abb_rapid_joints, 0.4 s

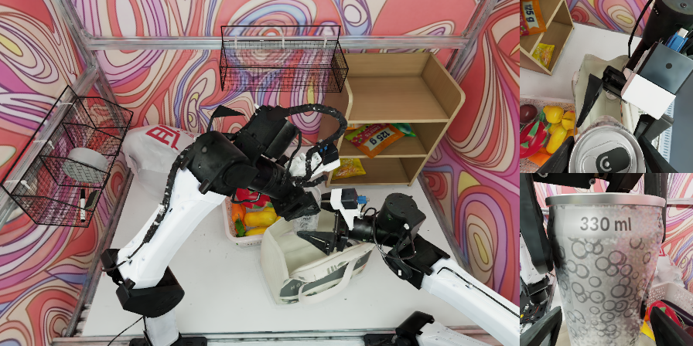R joints 32 56 39 13 -43 -5, 208 -39 318, 26 97 -2, 97 -26 4, 79. L joints -53 103 140 -86 15 16, 207 -34 394, 18 -66 -73, -96 -28 2, 57. Camera -131 63 872, 65 0 -76, -1 -100 -1
T_ROB_R: MoveAbsJ [32.5,55.6,39.2,13.4,-42.9,-4.5], vmax, fine, tool0;
T_ROB_R: g_MoveTo 79.2;
T_ROB_L: MoveAbsJ [-52.9,102.8,139.5,-85.5,15.1,16.0], vmax, fine, tool0;
T_ROB_L: g_MoveTo 56.6;

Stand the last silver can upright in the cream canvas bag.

T_ROB_R: MoveAbsJ [32.5,55.6,39.2,13.7,-42.9,-4.5], vmax, fine, tool0;
T_ROB_R: g_MoveTo 79.7;
T_ROB_L: MoveAbsJ [-53.0,102.2,139.2,-85.3,14.9,15.8], vmax, fine, tool0;
T_ROB_L: g_MoveTo 44.9;
